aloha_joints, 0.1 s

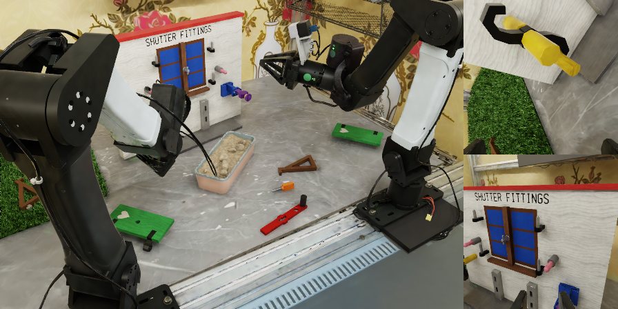R joints 1 88 24 72 -35 6, 376 -194 225, 79 60 11, 61 -79 -2, 25. L joints -42 85 34 12 -38 30, 339 152 107, 86 8 -50, -37 -58 -73, 88. Camera -355 291 545, 73 -39 -56, -47 -88 0
[-0.733, 1.488, 0.595, 0.203, -0.667, 0.530, 0.95, 0.012, 1.533, 0.412, 1.255, -0.611, 0.096, 0.28]

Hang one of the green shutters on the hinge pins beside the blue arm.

[-0.767, 1.515, 0.741, -0.158, -0.743, 0.150, 0.96, 0.005, 1.563, 0.417, 1.273, -0.646, 0.080, 0.27]
